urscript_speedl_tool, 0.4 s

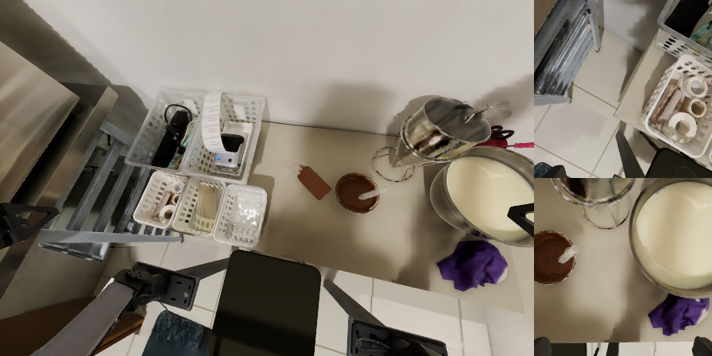R 349 262 25, 9 90 43, 98 0 -22, 92. L -495 313 46, -4 87 50, 96 -12 27, 71. Camera 566, -9 94 34, 100 10 0

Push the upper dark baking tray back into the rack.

speedl(in_tool([0.000, 0.000, 0.000, 0.00, 0.00, 0.00]), a=5) # right
rq_move(0) # right
speedl(in_tool([-0.179, -0.196, -0.018, 0.20, 0.26, -0.53]), a=5) # left
rq_move(109) # left
